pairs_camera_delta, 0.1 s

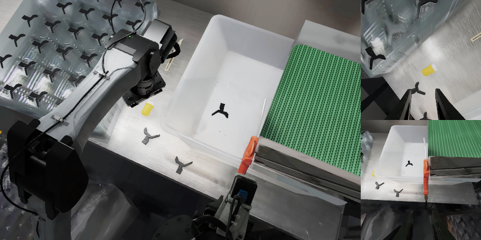R 86 152 514, 29 -39 88, 93 34 -16, 29. L -107 -66 745, -18 19 96, 83 -49 26, 39. Camera 781, 0 -39 -92

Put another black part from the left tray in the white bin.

R: position x=+0 y=+0 z=+0 rotation rx=+0.0 ry=-0.1 rz=-0.1 grip=+1 | L: position x=-41 y=-4 z=-17 rotation rx=+2.3 ry=-1.5 rz=-8.4 grip=+1
